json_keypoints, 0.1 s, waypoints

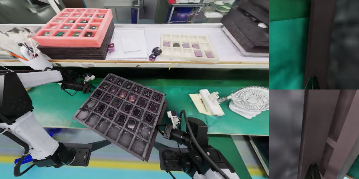R 155 -172 58, 36 76 -55, -7 -56 -82, 0. L 382 235 53, 6 -83 -56, -14 -56 82, 0. Camera 119 -53 567, 48 3 -88, 3 -100 -1
{"right": {"points": [112.1, -262.4, 123.9, 156.2, -166.0, 66.7, 154.8, -177.2, 50.2]}, "left": {"points": [375.2, 334.0, 120.1, 380.7, 229.0, 61.5, 383.5, 240.2, 45.1]}}

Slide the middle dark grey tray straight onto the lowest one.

{"right": {"points": [112.4, -263.1, 130.6, 154.5, -164.3, 76.0, 153.7, -175.3, 59.3]}, "left": {"points": [373.9, 323.6, 123.0, 376.2, 217.9, 65.5, 379.1, 228.8, 49.0]}}
